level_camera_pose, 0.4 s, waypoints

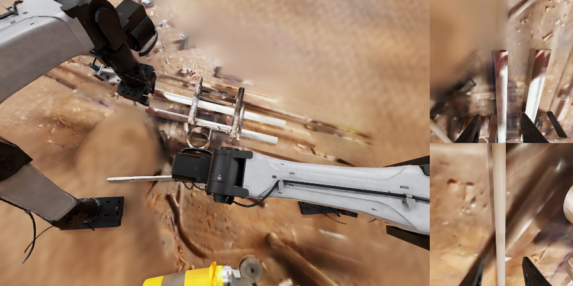R 18 490 12, -4 100 0, -2 0 100, 46. L -198 429 255, -1 100 -2, 24 2 97, 46. Camera 554, 3 97 24, 100 -3 0
R505622253496600500498500600046 L450607314499600498524502597046

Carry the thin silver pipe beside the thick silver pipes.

R507625253501600501498499600046 L450608314498600499523502597046
